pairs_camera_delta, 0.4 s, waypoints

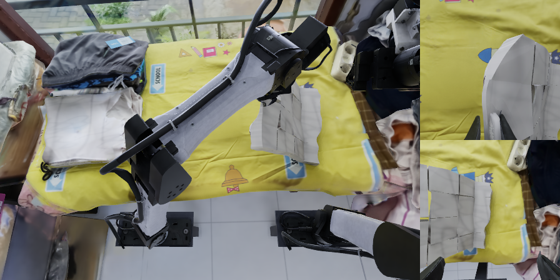R 325 -122 454, 10 -10 99, 99 0 -10, 92. L 127 -141 592, 4 -15 99, 99 -9 -5, 16. Camera 724, -9 -38 -92

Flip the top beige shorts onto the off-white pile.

R: position x=+0 y=+0 z=+0 | L: position x=-34 y=-24 z=-2 rotation rx=-0.5 ry=-2.0 rz=+1.1 grip=-16
